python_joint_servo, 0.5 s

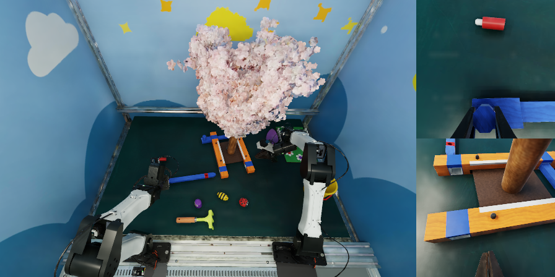R joints -1 137 103 -61 -54 -100, 444 -209 38, 2 80 -59, 100 1 6, 0. L joints -10 70 26 -9 -15 -16, 296 294 49, 64 15 -76, 19 -98 -3, 20. Camera -126 62 870, 64 0 -77, 1 -100 1
right.servo_j([-0.018, 2.384, 1.792, -1.064, -0.941, -1.741])
right.gripper.move(0.000)
left.servo_j([-0.177, 1.219, 0.461, -0.157, -0.259, -0.283])
left.gripper.move(0.020)

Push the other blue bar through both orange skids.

right.servo_j([0.008, 2.410, 1.760, -1.049, -0.975, -1.718])
left.servo_j([-0.203, 1.258, 0.421, -0.006, -0.288, -0.315])
left.gripper.move(0.000)
